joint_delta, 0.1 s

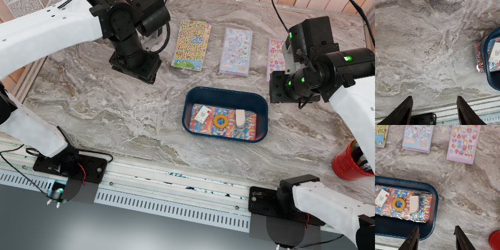R joints 22 63 62 -64 6 11, 234 -226 185, 42 6 -91, 17 -98 1, 45. L joints -40 86 79 -75 -4 -25, 229 128 167, 15 -3 -99, -26 -97 -1, 57. Camera -145 -60 725, 42 8 -91, 18 -98 0

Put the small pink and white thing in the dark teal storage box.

done
